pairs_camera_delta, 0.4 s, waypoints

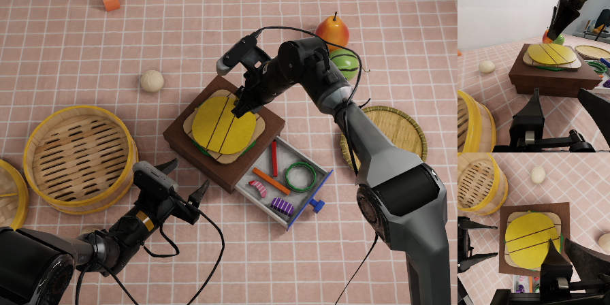R 30 -103 929, -38 20 90, 62 -67 41, 24. L -78 45 927, 55 -56 62, 81 53 -24, 72. Camera 941, -2 -38 -93

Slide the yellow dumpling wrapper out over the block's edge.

R: position x=+1 y=+4 z=+12 rotation rx=-0.1 ry=+0.1 rz=+0.2 grip=-1 | L: position x=+0 y=-1 z=-1 rotation rx=+0.0 ry=+0.0 rz=-0.2 grip=+1
